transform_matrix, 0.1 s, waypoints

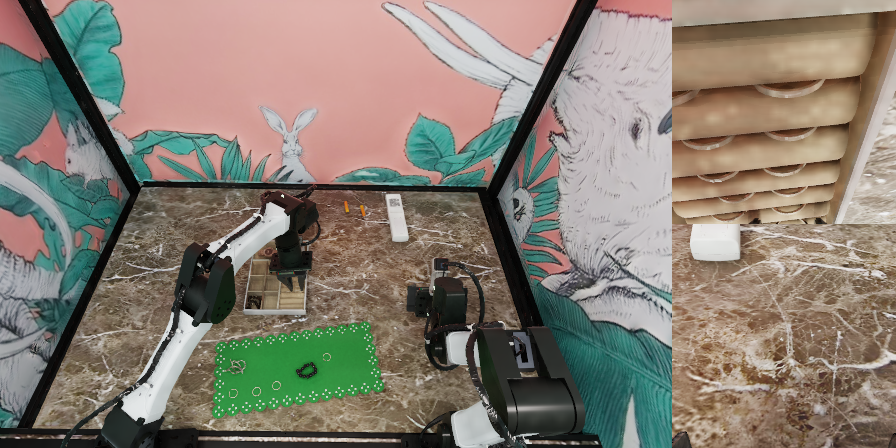R 356 -312 57, 83 -10 -55, -7 -99 8, 91. L 367 33 34, -30 -11 -95, 1 -99 11, 24. Camera -111 -60 884, 63 -1 -78, 1 -100 2
right matrix: 0.555 -0.069 0.829 0.356 0.030 -0.994 -0.102 -0.312 0.831 0.081 -0.550 0.057; gripper: 0.091
left matrix: 0.953 0.014 -0.301 0.367 -0.020 -0.994 -0.110 0.033 -0.301 0.111 -0.947 0.034; gripper: 0.024

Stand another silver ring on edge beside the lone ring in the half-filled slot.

right matrix: 0.555 -0.068 0.829 0.356 0.030 -0.994 -0.102 -0.312 0.832 0.081 -0.549 0.057
left matrix: 0.961 0.009 -0.275 0.365 -0.027 -0.991 -0.129 0.032 -0.274 0.132 -0.953 0.057
